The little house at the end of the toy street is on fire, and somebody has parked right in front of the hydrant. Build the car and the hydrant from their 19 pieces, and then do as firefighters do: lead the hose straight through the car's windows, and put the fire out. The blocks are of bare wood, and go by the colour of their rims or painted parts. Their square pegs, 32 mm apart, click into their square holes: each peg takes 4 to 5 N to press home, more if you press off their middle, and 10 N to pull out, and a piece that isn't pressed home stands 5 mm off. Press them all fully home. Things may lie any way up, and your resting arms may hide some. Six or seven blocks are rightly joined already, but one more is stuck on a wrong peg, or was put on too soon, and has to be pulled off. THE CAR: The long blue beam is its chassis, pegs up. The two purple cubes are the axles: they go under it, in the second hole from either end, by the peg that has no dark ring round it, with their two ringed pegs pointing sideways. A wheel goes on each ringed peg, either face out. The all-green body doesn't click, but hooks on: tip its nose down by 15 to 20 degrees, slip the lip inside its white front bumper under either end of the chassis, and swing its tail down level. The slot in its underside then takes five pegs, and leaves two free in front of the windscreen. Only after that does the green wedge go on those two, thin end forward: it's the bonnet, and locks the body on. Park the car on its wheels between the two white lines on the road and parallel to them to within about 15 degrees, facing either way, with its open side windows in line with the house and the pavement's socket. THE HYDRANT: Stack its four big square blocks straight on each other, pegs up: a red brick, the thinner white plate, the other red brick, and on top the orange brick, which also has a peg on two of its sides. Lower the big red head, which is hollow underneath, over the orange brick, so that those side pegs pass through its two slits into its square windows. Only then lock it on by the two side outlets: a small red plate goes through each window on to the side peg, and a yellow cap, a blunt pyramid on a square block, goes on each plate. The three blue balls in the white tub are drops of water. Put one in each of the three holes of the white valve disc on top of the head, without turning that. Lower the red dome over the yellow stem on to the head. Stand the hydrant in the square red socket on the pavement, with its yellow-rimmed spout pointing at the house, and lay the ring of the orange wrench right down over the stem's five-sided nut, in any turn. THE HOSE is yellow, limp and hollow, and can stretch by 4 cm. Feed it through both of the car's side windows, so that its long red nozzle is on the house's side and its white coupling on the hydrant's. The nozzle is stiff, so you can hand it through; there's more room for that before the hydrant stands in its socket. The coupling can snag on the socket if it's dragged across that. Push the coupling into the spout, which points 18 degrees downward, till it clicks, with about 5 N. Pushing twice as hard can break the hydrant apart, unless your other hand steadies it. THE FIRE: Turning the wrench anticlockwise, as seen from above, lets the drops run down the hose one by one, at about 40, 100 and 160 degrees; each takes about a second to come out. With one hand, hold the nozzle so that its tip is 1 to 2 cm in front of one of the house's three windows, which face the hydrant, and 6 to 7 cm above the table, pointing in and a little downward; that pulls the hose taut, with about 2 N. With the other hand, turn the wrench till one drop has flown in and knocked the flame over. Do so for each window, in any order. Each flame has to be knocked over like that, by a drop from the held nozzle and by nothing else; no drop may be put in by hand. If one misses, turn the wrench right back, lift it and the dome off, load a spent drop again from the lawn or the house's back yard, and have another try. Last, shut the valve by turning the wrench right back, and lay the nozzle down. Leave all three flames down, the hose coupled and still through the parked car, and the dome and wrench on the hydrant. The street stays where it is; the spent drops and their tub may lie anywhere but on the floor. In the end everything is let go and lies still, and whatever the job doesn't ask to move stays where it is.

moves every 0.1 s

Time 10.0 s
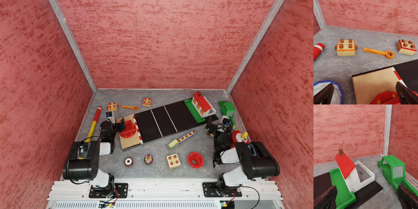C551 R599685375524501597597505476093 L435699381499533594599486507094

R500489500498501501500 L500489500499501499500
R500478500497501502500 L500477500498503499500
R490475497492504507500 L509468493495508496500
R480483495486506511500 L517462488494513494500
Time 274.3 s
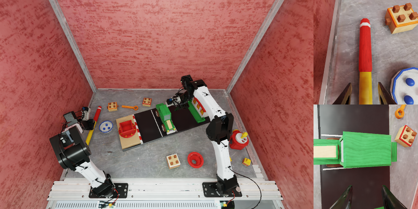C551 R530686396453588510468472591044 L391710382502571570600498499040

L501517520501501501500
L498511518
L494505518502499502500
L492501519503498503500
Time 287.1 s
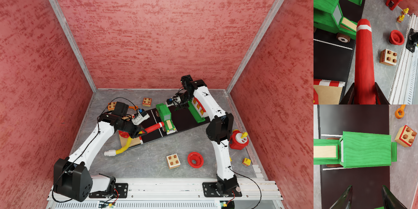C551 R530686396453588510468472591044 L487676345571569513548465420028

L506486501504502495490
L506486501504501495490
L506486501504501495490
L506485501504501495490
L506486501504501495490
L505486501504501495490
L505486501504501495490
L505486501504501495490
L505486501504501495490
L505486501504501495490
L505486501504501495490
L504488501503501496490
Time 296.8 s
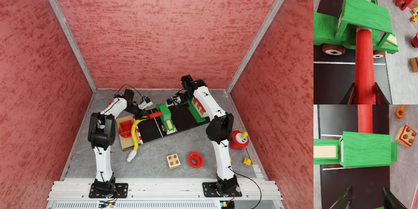C551 R530686396453588510468472591044 L490695383577564501532463413028

L502498499
L501497500
L501497500
L501497499
L501498499
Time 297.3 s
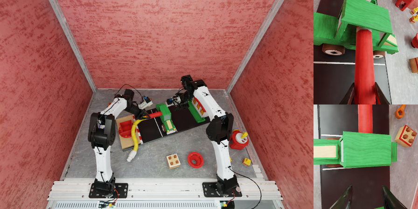C551 R530686396453588510468472591044 L490695383577564500532462413028

L501498499
L501498499
L501498499
L501498499
L501498499
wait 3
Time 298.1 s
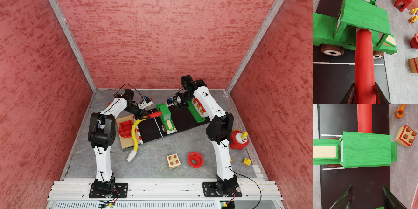C551 R530686396453588510468472591044 L490695382577563500532461413028

hold
hold
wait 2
L507500502498500500490
L513500504497500501490
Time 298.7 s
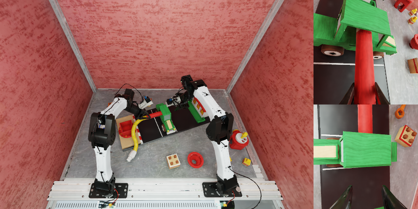C551 R530686396453588510468472591044 L491695383578563499532460414028

L517500505496500500490
L518500504495500500490
L515501504494499499490
L514500504494499499490
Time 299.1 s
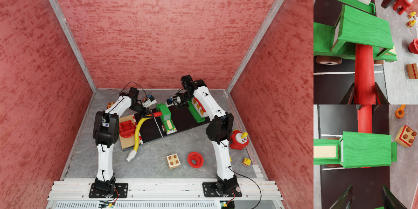C551 R530686396453588510468472591044 L497695385578563496531457415028

L515500504494499499490
L515499503495499498490
L511498502497499499490
L509499501497499499490
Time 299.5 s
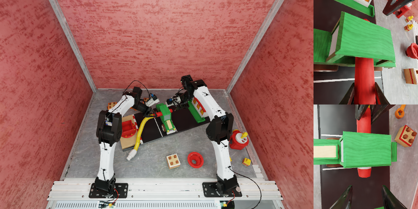C551 R530686396453588510468472591044 L501695386579562493531452418028

L508498503497499499490
L509499504
L507500503
L507500502498500499490
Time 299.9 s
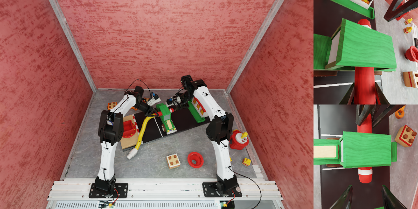C551 R530686396453588510468472591044 L503695387579561493531450419028

L508499502498500499490
L508499503498500499490
L506499501
L503499500
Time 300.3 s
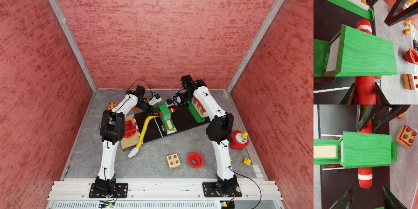C551 R530686396453588510468472591044 L506695388579560491530448420028

hold
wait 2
R498506500
R496512500
R493518500
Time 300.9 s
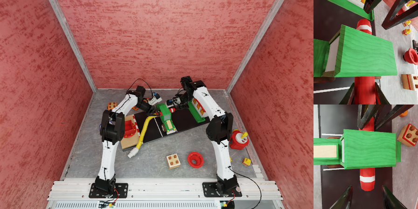C551 R530689395453588508468475591044 L506695388580560491530448420028

R491515501502499501500
R491508504504500502500
R491502503504500502500
R490496503504500502500
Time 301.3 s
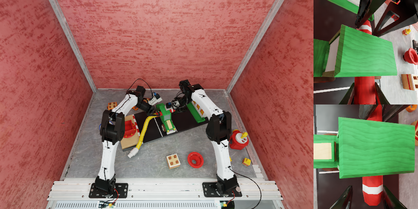C551 R529696396454588507467476591044 L506695388580560491530448420028

R490494503504500502500
R491496501503500502500
R492498500
R492500499
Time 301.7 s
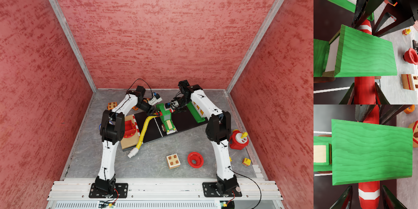C551 R528697397453588508467474591044 L506695388580560491530448420028

R492500499
R493498499
R494497499
R495495499
